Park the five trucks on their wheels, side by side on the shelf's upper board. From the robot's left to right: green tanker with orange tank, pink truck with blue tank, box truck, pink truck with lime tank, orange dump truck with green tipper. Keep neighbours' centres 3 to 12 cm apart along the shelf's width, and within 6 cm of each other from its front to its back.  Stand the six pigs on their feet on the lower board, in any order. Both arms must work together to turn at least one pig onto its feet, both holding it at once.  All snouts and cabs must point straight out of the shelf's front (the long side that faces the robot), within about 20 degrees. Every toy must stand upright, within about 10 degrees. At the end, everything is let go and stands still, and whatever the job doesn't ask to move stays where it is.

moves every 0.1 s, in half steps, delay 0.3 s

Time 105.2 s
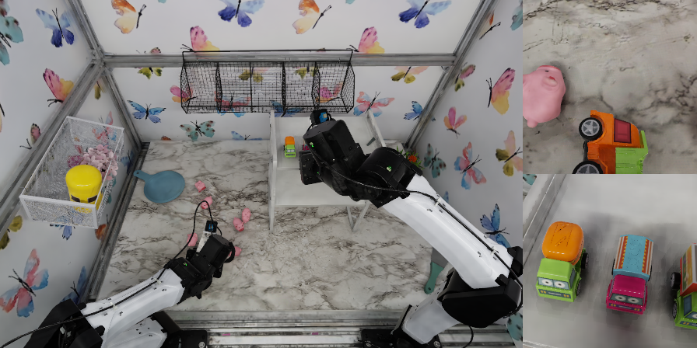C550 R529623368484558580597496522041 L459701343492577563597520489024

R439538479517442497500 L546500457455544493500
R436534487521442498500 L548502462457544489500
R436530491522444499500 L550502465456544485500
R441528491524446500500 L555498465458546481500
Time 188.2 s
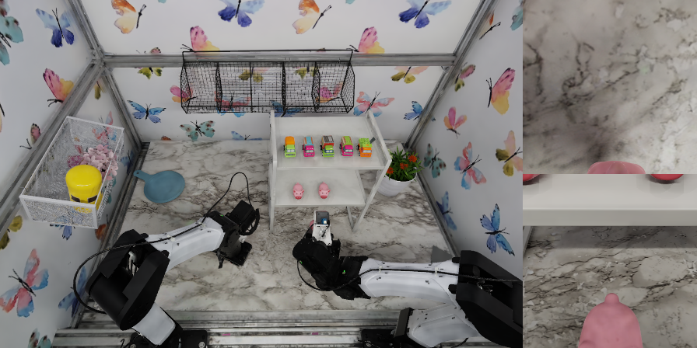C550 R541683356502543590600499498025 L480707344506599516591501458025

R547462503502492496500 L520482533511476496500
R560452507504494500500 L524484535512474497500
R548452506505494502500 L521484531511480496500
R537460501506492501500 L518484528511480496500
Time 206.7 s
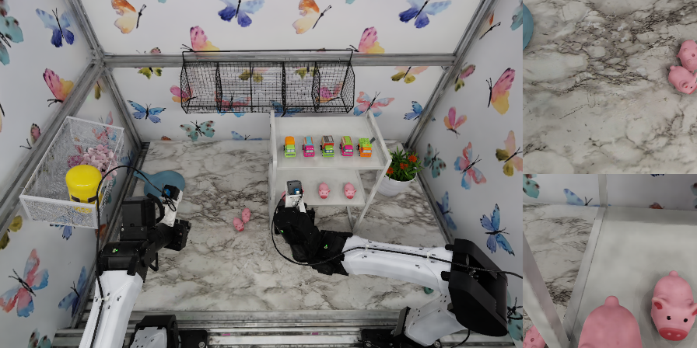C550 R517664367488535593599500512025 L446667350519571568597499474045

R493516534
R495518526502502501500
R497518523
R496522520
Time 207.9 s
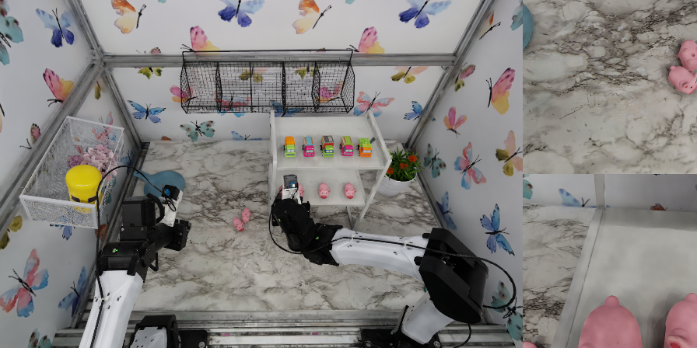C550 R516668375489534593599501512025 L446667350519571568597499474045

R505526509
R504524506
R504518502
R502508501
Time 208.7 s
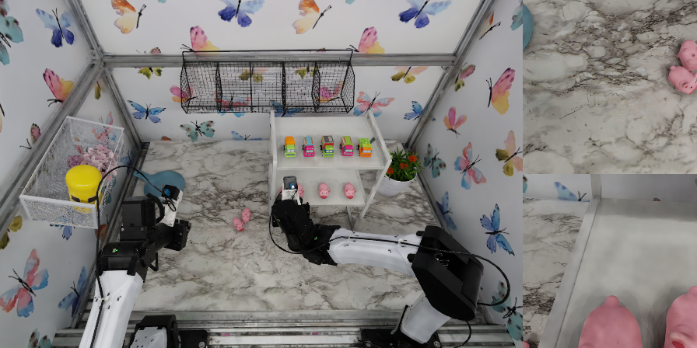C550 R517672376489535593599499511025 L446667350519571568597499474045

R500502500500500500507
hold
hold
hold
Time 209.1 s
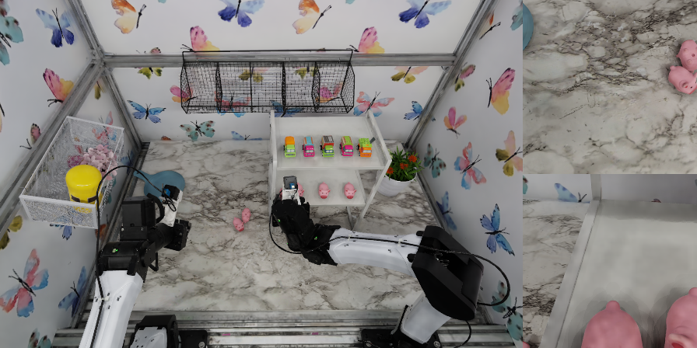C550 R517671376489535593599500511037 L446667350519571568597499474045

R502504496
R505508494499502497500
R503508488
R504504482
R507502475499504497500
R510500467
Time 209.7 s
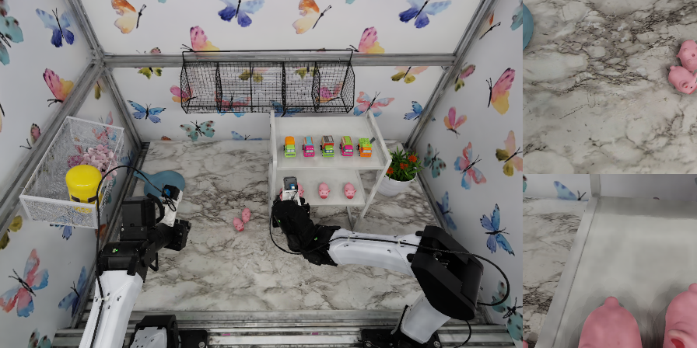C550 R517672376490535593599499511037 L446667350519571568597499474045

R509492456
R508486449497500501500
R493480447499494506500
R480474447503488512500
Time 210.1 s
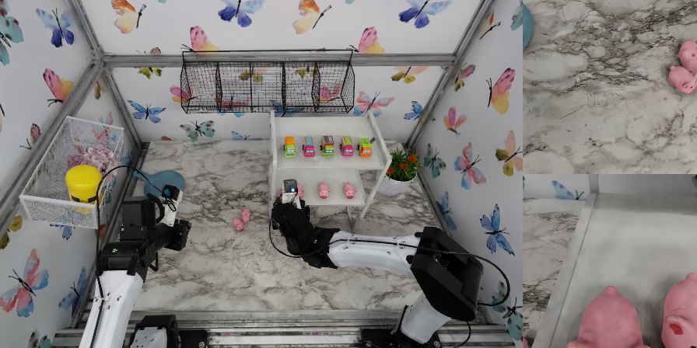C550 R517673374491534593599499510037 L446667350519571568597499474045

R466492448503482512500
R454508447503474512500
R460504462503480512500
R456516472503478508508
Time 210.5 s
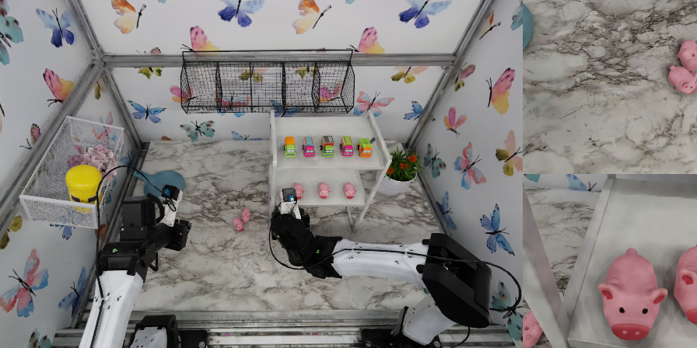C550 R515673366486535592599499516037 L446667350519571568597499474045

R449528477504476506508
R448544475502474501505
R439552479500472500500
R431542487503472503500
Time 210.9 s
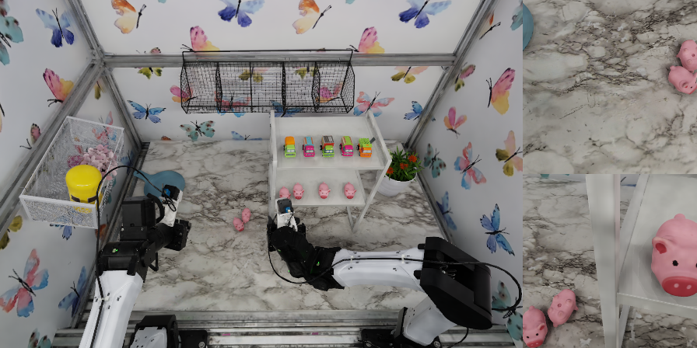C550 R510677361475534591597502526042 L446667350519571568597499474045

R429534492505472504500
R446516493504480506500
R450504495506482507500
R452496499505484509500
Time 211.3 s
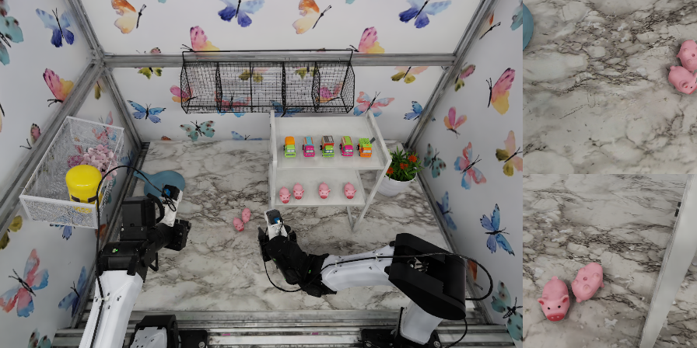C550 R503688358466537586593499537045 L446667350519571568597499474045

R452502499506486507500
R456502500504488506500
R458494501506488507500
R461488500505490509500
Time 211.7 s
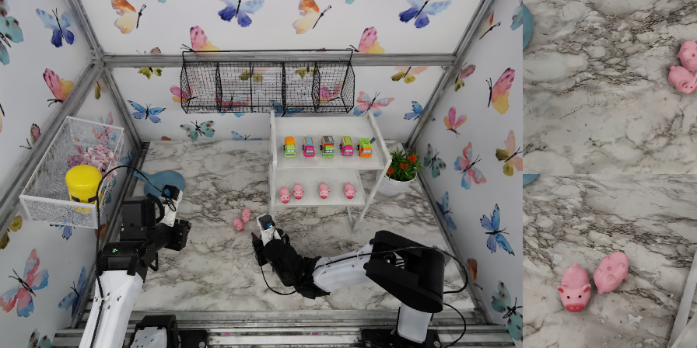C550 R498694358459537583590498544045 L446667350519571568597499474045

R464486502505492509500
R466488502503492508500
R467490501504492506500
R469490501504492506500
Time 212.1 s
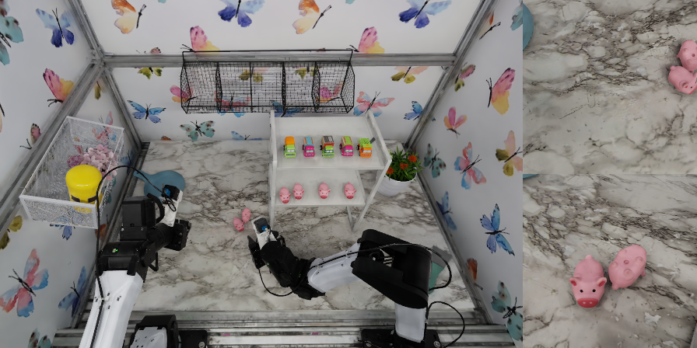C550 R495698358456537582588498548045 L446667350519571568597499474045

R473486501504494506500
R478482501504496506500
R479478502503498508500
R481478503503498508500
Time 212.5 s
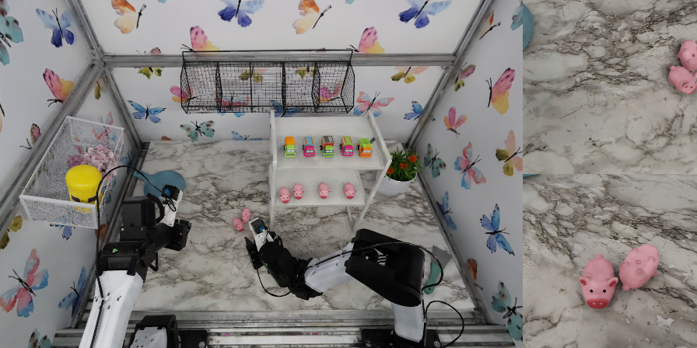C550 R493699358454537580586498551045 L446667350519571568597499474045

R481480503503498508500
R481480503504498506500
R484484502
R490492498
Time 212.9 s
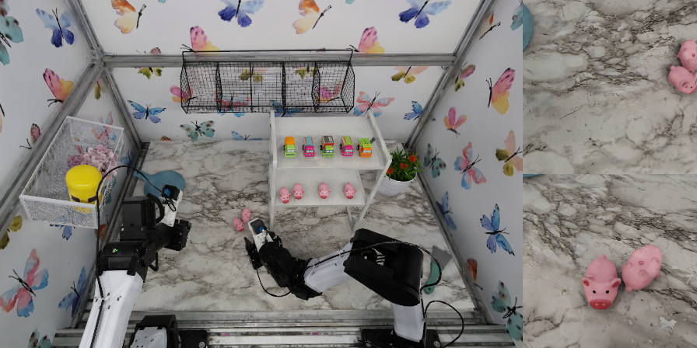C550 R492699358453537580586498551045 L446667350519571568597499474045

R495498496
R497502497
hold
hold
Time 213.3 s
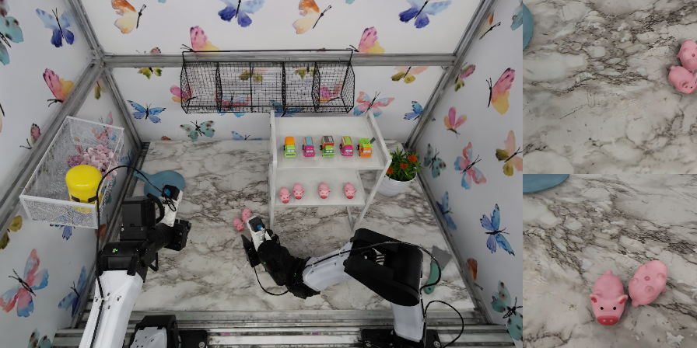C550 R490697359452534581586499551045 L446667350519571568597499474045

hold
hold
hold
R490510509501498503500
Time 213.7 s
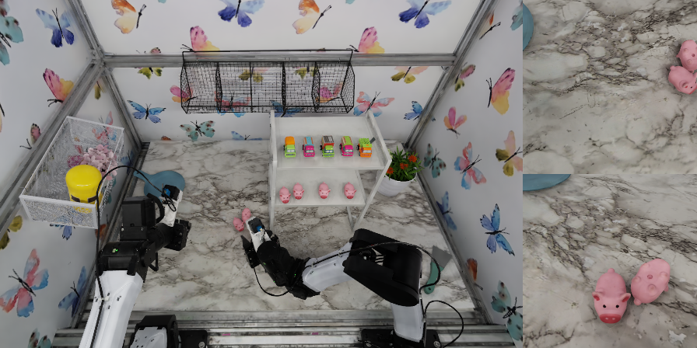C550 R490697358452534581586499552045 L446667350519571568597499474045

R480520520502498505500
R475544531501498503500
R478558540500498500500
R481554548498500499500
R484546552
R483526547
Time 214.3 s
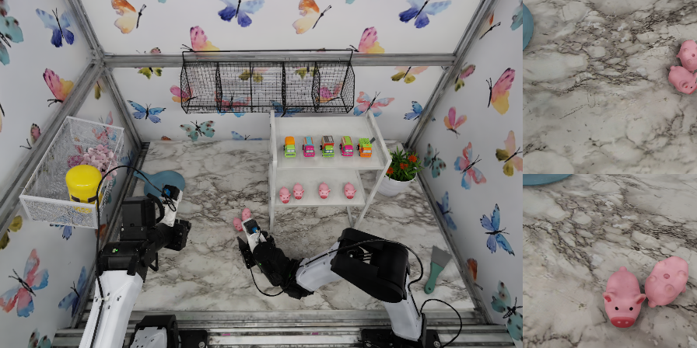C550 R486703360450534580585499553045 L446667350519571568597499474045

R480516544
R485510539
R486508536
R494508528500502500500
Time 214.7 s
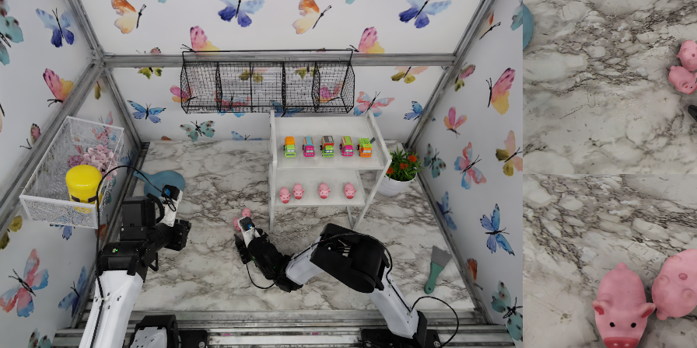C550 R482711368451536579585499553045 L446667350519571568597499474045

R498510523
R503512517
R508512512
R510514507
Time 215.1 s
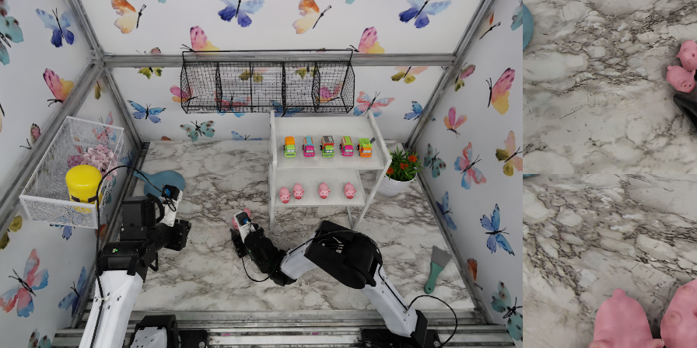C550 R479711372450533580585500553045 L446667350519571568597499474045

R510514507
R510514507498502495495
R510514507498502495495
R509512504497502497491
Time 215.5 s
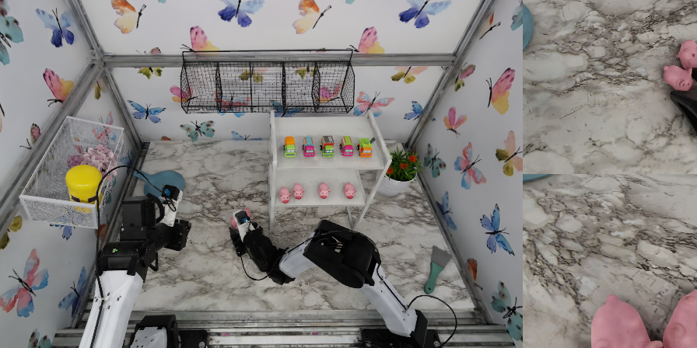C550 R479711373450533580585501553045 L446667350519571568597499474045

R507508503499502497491
R504502502500500500491
R502502501500500500491
R502500501500500500491
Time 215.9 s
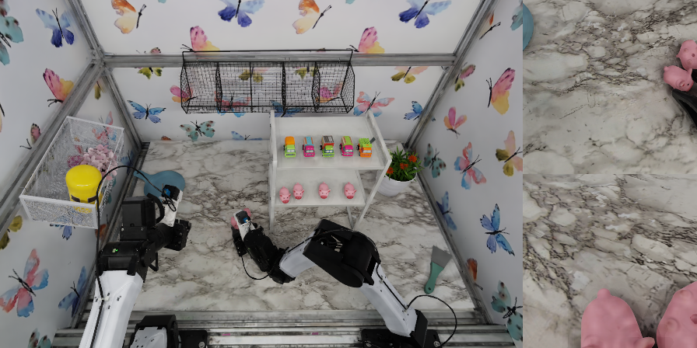C550 R480712373451534580585499552036 L446667350519571568597499474045

R501500498500500500491
R501500498500500500491
R501500498500500500495
R501500498500500500495
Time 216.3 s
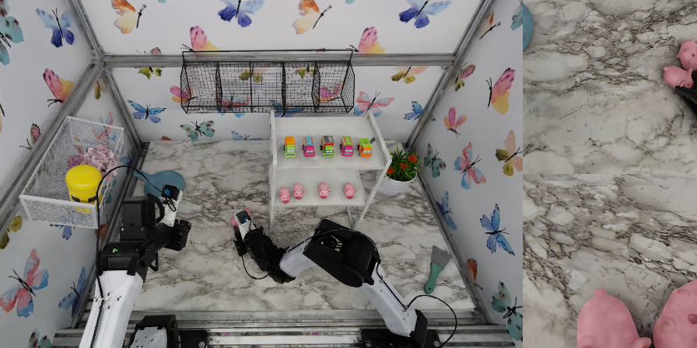C550 R480712374451535580585499552024 L446667350519571568597499474045

R516492494494506493495
R529484489490512487506
R542458479490518489500 L506504505489496500505
R551434468491522491500 L510508511479492497505
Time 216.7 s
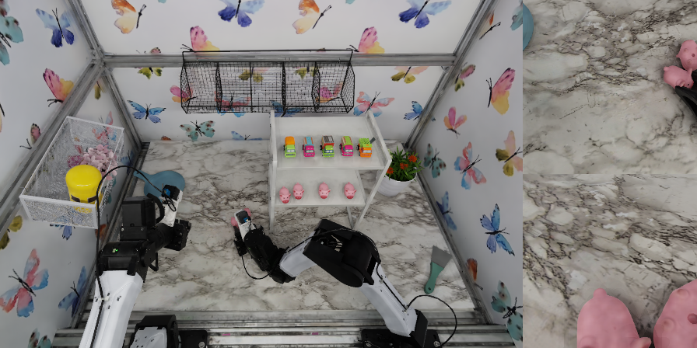C550 R480712374451535580585499552023 L446667350519571568597499474045

R549422465494522495500 L511508514474490495500
R545416459496520498500 L521516522468490494500
R549418454497520501500 L528520526465492495500
R560424450498522499500 L537514530466494498500
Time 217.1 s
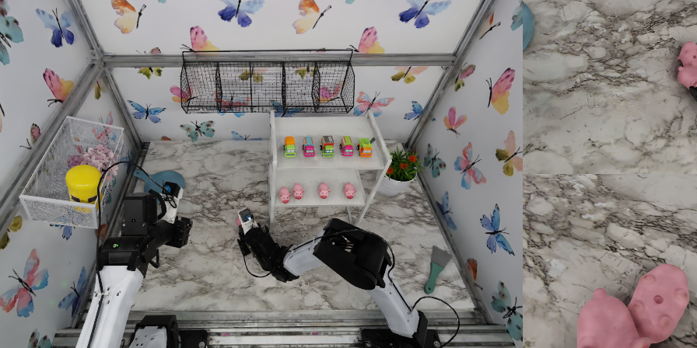C550 R485708372459541581588496547023 L446666351518573566597498476049

R550440461499520502500 L528510521474494499500
R552440462499518502500 L531518523471494500500
R559442461500518500500 L539526526468494503500
R569436452500520500500 L551532538463496503500
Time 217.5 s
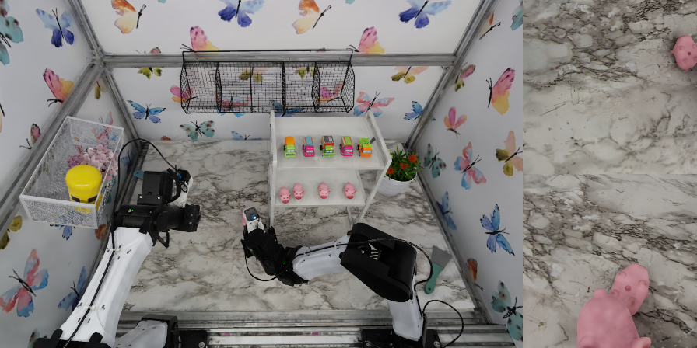C550 R491697365465542584591496541023 L451668358519583553597492478049

R554444463504516502500 L536530523472496505500
R555446470503516503500 L537534516473496506500
R562452475504516502500 L542538514474496508500
R572448471504518502500 L558544528472498509500
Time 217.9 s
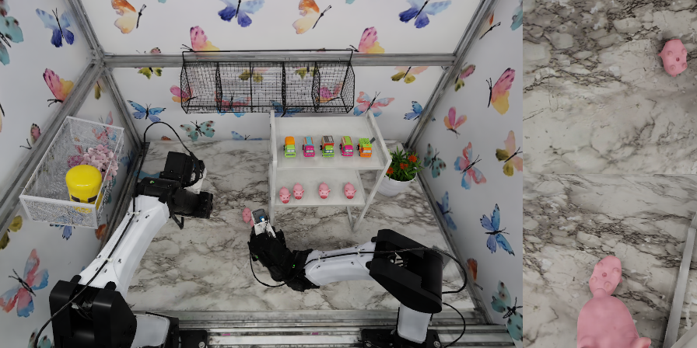C550 R497689359470542585593495535023 L459671366518589541597489480049

R556448477505514504500 L542542519474498508500
R560448487504516506500 L539546511475496511500
R569454498503520503500 L541548507475496513500
R581454501504522502500 L553556513474498515500
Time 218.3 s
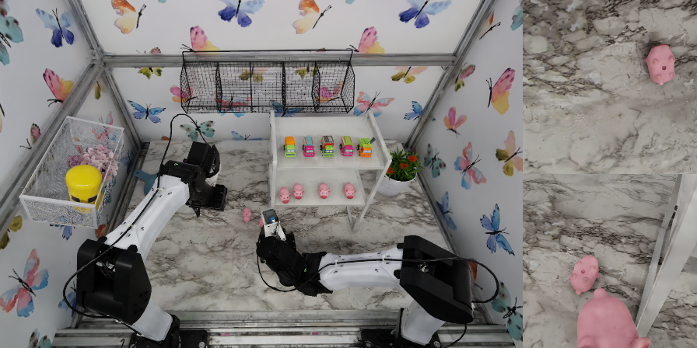C550 R504683356474541587595496530023 L467675371517594531597489480049

R569458502505520502500 L542552503476498514500
R572462506505520502500 L535552496476498514500
R573466508504520502500 L532548492481498513500
R580464512504522502500 L540554498481498513500
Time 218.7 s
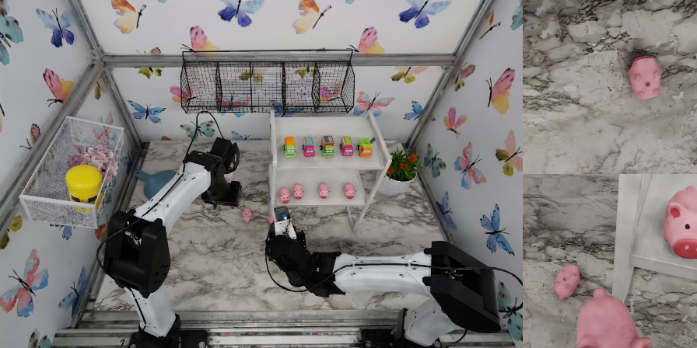C550 R511676355478539589597497525023 L476682377513597522598491480049

R580458512504524502500 L544562495478500514500
R563470506504518502500 L527548492481498513500
R558474502504518502500 L508530486486498511500
R556478501504516502500 L494514480490498509500
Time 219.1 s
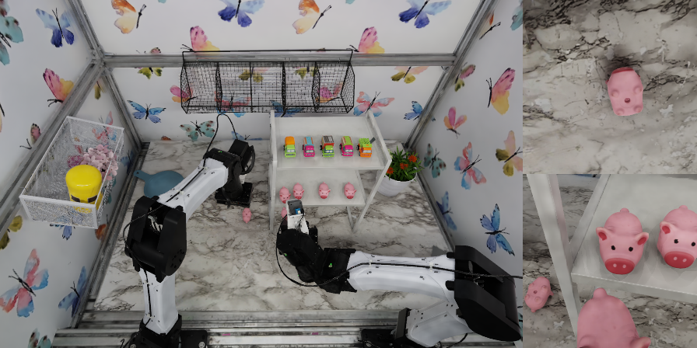C550 R520671357485538591599497517023 L483689379510598516598493480049

R559476500504516502500 L489508480491498509500
R556476501504516502500 L491508481492498508500
R548478500504514502500 L491508481492500508500
R542482499504512502500 L494508484493500506500
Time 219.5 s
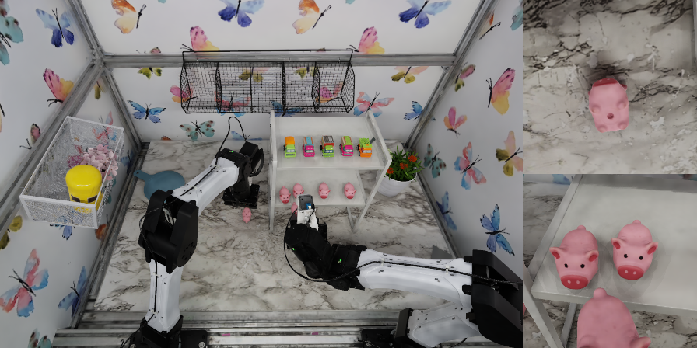C550 R526668358491537592599498511023 L486693380508599512598495481049

R540484498504512502500 L497506488496500505500
R538482497503512503500 L497506492
R538482497503512503500 L497506497
R538482497504510502500 L499506497
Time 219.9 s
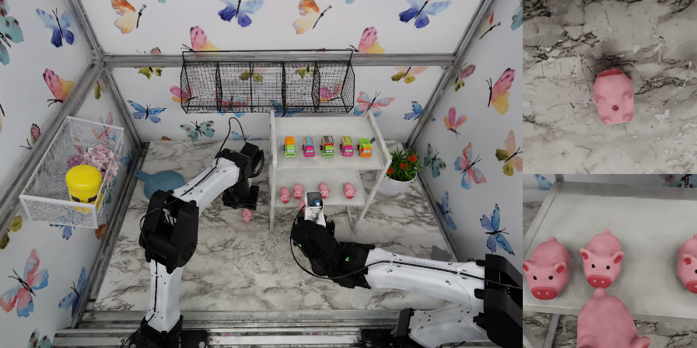C550 R531666359494537593600498507023 L486693378505599510598497481049

R532484497504510502500 L499504497
R526486496504508502500 L499504497
R522490495504506502500 L499504497
R521490496504506502500 L499504497
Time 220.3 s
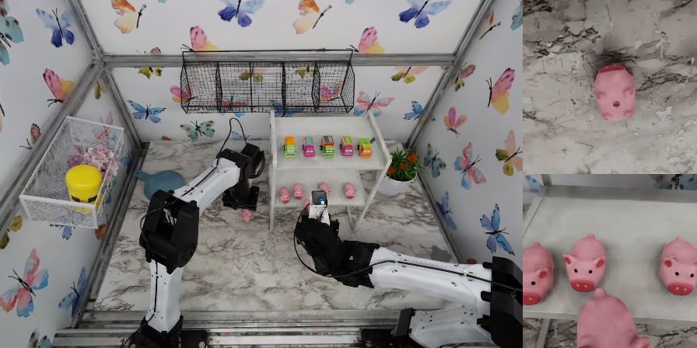C550 R533665359497537593600498504023 L485693378505599510598497482049

R519488496504506502500 L499504497
R519488496503506503500
R517490497503506503500
R512496499
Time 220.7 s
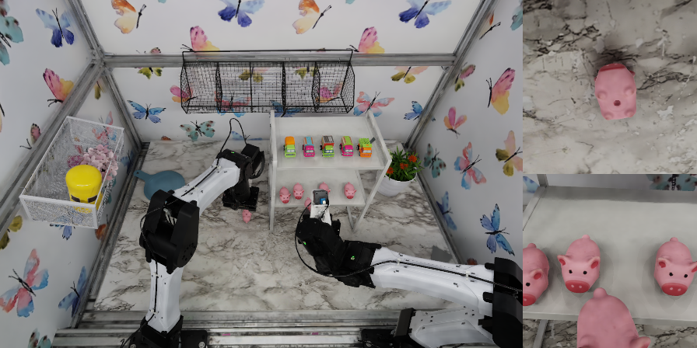C550 R534665359497537593600498504023 L485693377504599510598498482049

R507500499
R503504499
hold
hold
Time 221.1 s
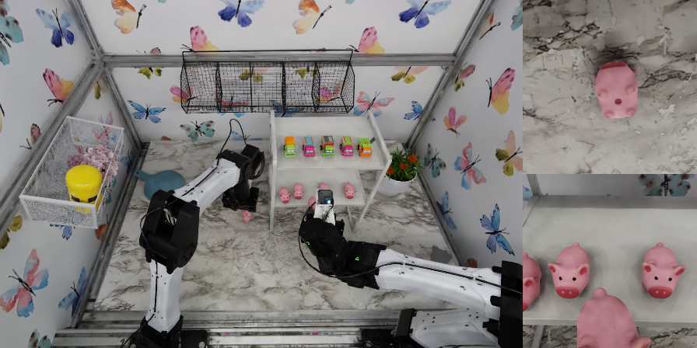C550 R536663359499535594600499501023 L485694377504599509598498482049

hold
hold
R500500520502510501500 L500504500503492499500
R503500538503520503500 L499508497505484498500
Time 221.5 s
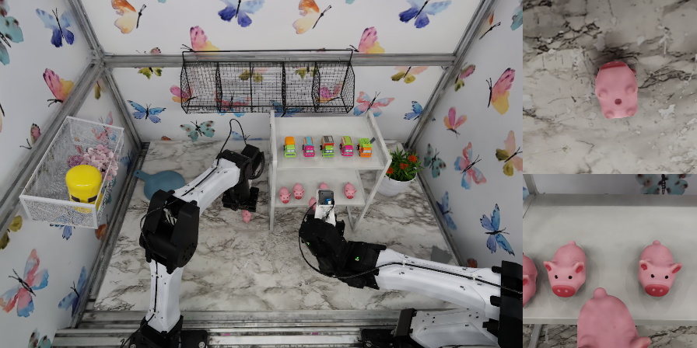C550 R537663359500535594600499501023 L485694377504599509598498482049

R497504562503526503500 L502520501506478496500
R487500579504528506500 L509520510508476497500
R482500575505524509500 L517524525511480496500
R483504567507520510500 L522532534511482496500
R486500542508512508500 L515534526505488498500
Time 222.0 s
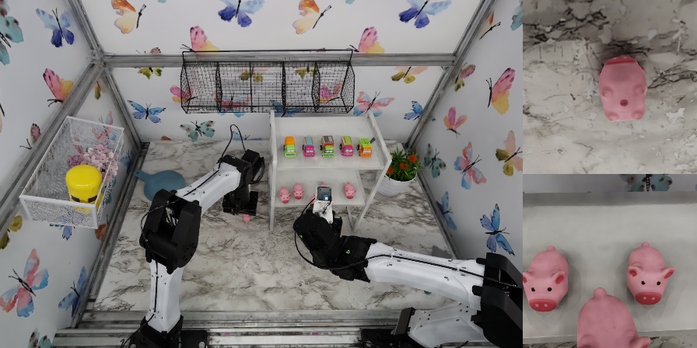C550 R538666364509536593600497491023 L485698376503600508599498488049

R489502530506506507500 L507544518502492501500
R488500521505504504500 L503542512
R490502522505502504500 L502538510
R490506517 L501536507500498500500
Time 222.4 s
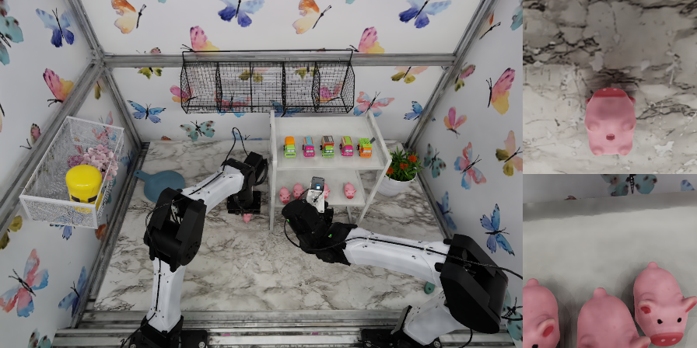C550 R537669373518536592598497482023 L487702379504599512600497495049

R490504513 L500532504
R491504511502500501500 L500528504499498502500
R491510509 L498526504
R492512508 L499526502
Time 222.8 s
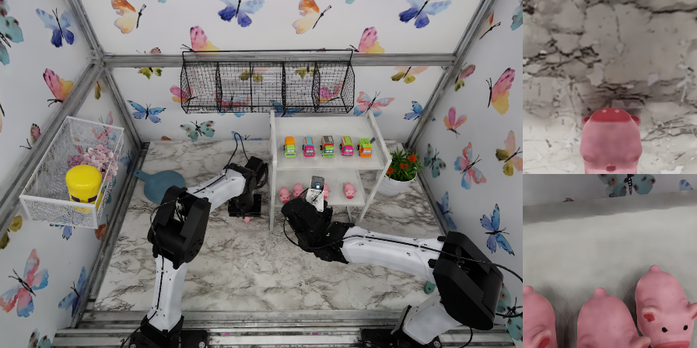C550 R537670375519535592598499480023 L488707380504599512600497497049

R492508508 L496524498497498503500
R493506506 L496522498
R495506506 L496516498
R495506506 L497512501
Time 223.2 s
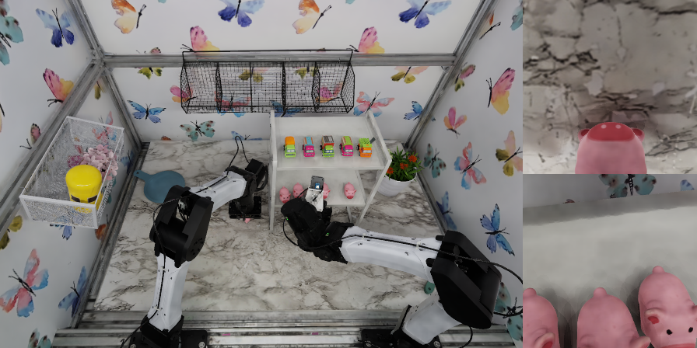C550 R537671375519535592598500480023 L488711380503599512600497497049

R495504506 L497508501
R496502505 L497508501
R497498503 L497508501
R497496501 L497508501
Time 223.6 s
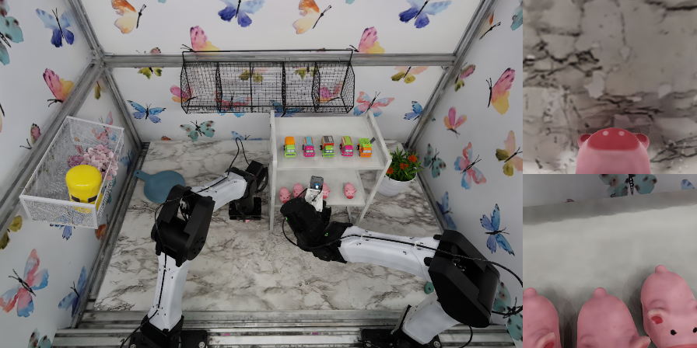C550 R537672375519535592598499480023 L487712380503599511600497497049

R497496501 L497506501
R497496501
hold
R497496501
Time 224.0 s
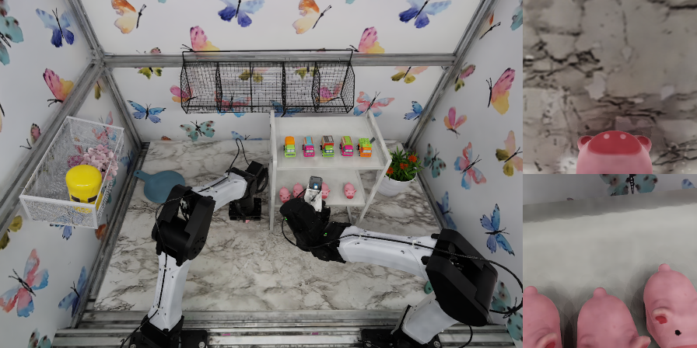C550 R536672376519535592598499480023 L487713379503599511600498498049

R497496501
hold
hold
hold
R501500498500500500514 L500498500500500500495
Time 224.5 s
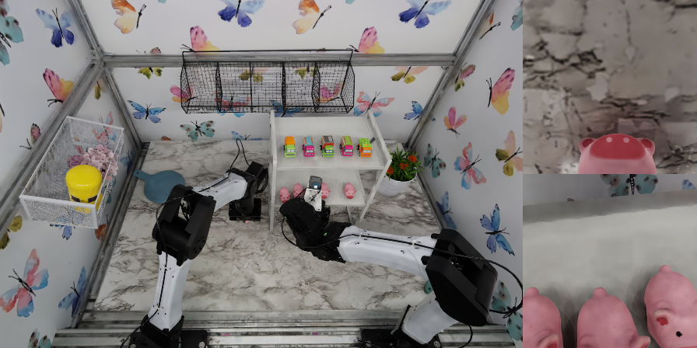C550 R536671376519535592598499480023 L487713379502599511600498498049

R501500498500500500514 L500498500500500500495
R501500498500500500509 L500498500500500500491
L500498500500500500491
L500498500500502500491
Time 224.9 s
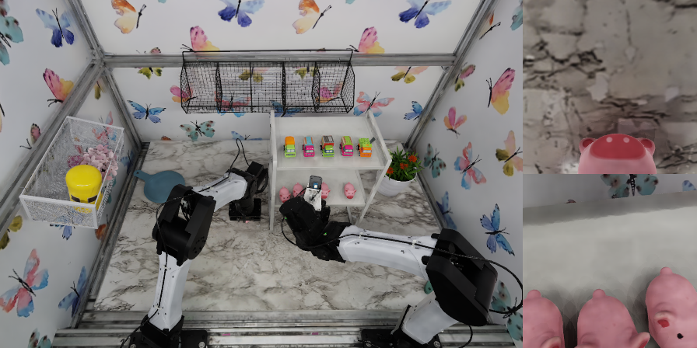C550 R536671376519535592598499480032 L487713379502599511600498498046

L500498500500500500491
L500498500500500500491
L500498500500500500491
L500498500500500500491
